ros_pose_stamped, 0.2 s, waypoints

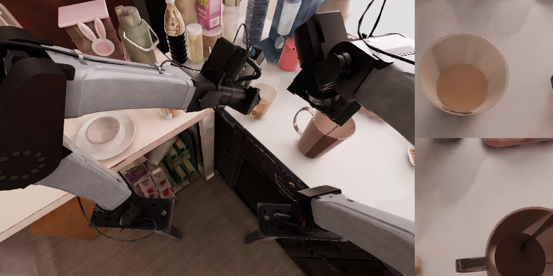R 251 -252 204, 51 -47 -72, -71 -70 -4, 91. L 297 -95 147, 48 -61 -63, -67 -72 19, 36. Camera -83 3 553, 52 4 -86, 5 -100 -2
right_pose: {position: {x: 0.2508, y: -0.2519, z: 0.2040}, orientation: {x: 0.853, y: -0.366, z: 0.351, w: 0.126}}
right_gripper: {position: 0.0914}
left_pose: {position: {x: 0.2967, y: -0.0949, z: 0.1470}, orientation: {x: 0.854, y: -0.292, z: 0.360, w: 0.235}}
left_gripper: {position: 0.0361}

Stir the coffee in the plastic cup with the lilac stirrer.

right_pose: {position: {x: 0.2576, y: -0.2109, z: 0.1676}, orientation: {x: 0.824, y: -0.267, z: 0.466, w: 0.178}}
right_gripper: {position: 0.0919}
left_pose: {position: {x: 0.3453, y: -0.0529, z: 0.2099}, orientation: {x: 0.890, y: -0.149, z: 0.378, w: 0.205}}
left_gripper: {position: 0.0371}
